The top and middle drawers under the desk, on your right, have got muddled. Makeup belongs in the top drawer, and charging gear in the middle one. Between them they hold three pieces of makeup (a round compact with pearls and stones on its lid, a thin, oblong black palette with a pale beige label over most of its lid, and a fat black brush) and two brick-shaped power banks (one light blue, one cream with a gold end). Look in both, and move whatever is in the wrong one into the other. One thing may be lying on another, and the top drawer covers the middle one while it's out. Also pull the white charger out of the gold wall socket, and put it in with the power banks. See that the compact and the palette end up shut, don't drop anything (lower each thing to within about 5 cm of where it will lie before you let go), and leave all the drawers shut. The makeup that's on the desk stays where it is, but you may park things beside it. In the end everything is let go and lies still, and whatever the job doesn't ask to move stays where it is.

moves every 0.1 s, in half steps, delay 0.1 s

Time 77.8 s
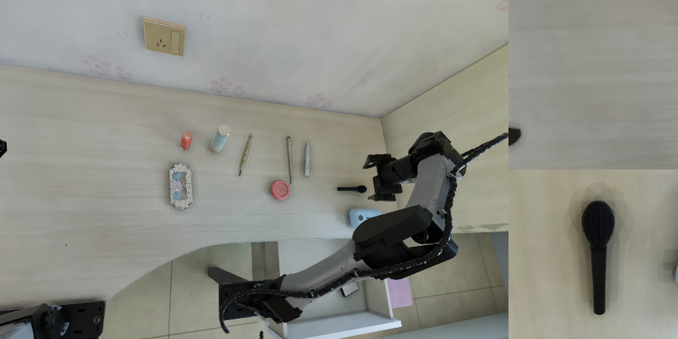C566 R644652295513599501502501400093 L435602282500588547600499502093

hold
hold
hold
hold
hold
hold
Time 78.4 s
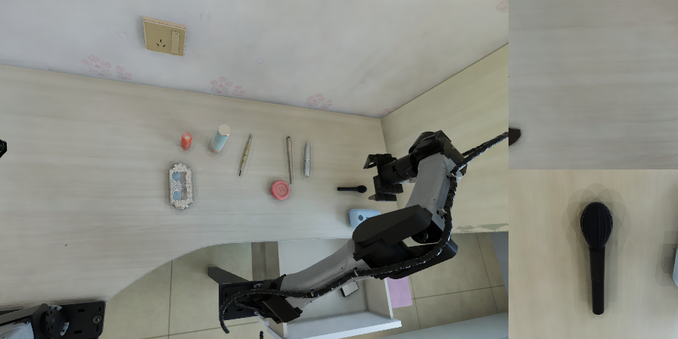C566 R644652295513599500501500400093 L435602282500588547600499502093

hold
hold
R502530500500500500460
R506562500500498500460
R508594499500498500468
R512606501500498500488
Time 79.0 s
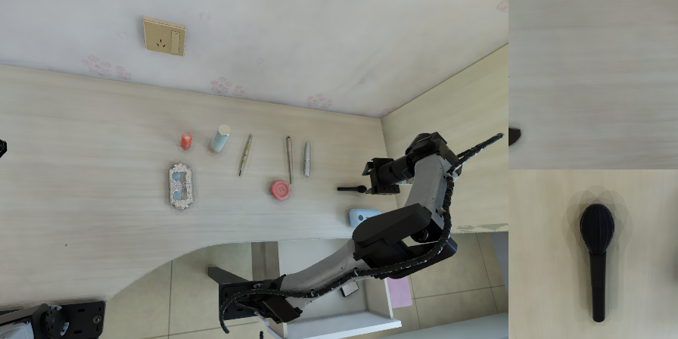C566 R644655295513599500501500400054 L435602282500588547600499502093

R518590505502498496494
R522572507504498494500
R522556505506498494500
R520550503504498494500
R514538499
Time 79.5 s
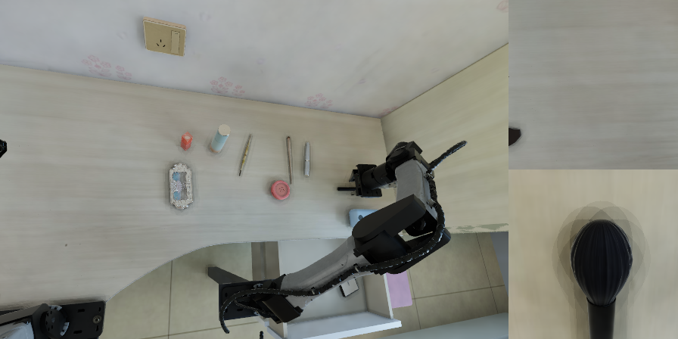C566 R644672295512599500502499400043 L435602282500588547600499502093

R508528495
R507516492
R507510492
R505510490
R503510488
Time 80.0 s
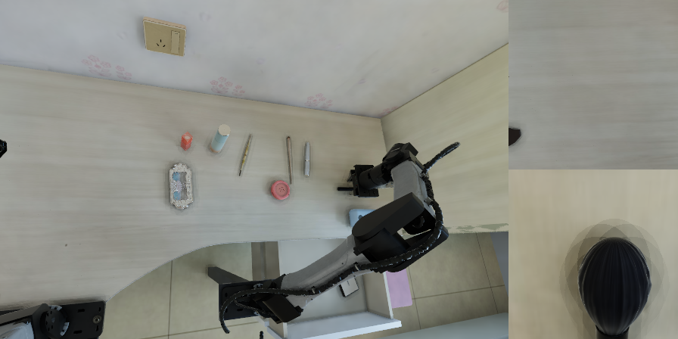C566 R645675296513599501503500400043 L435602282500588547600499502093

R503510488
R503506490
R502502496
hold
hold
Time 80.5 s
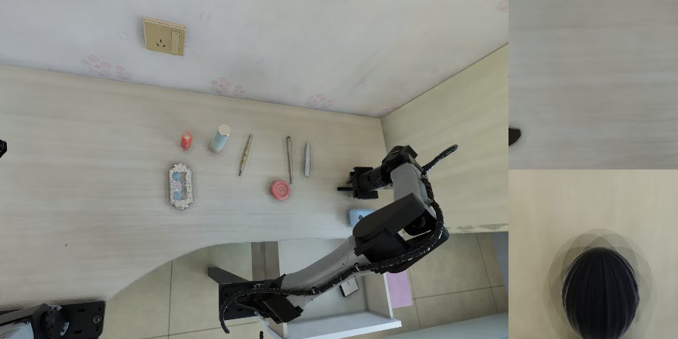C566 R646676295513599500503500400043 L435602282500588547600499502093

hold
R498498500500500502460
R498498500500500500460
R500498502500500500479
R500498502500500500489
